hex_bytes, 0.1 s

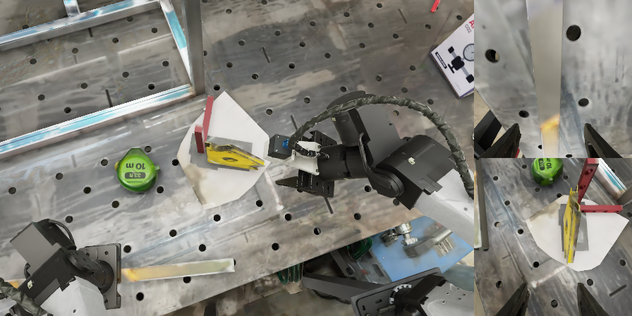R 124 617 158, -62 78 9, 14 0 99, 50. L -194 713 -30, 1 100 0, -9 0 100, 66. Camera 743, 6 96 28, 100 -6 0

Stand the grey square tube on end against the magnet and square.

80080080080080080076C7FD7E484D8008008004E0
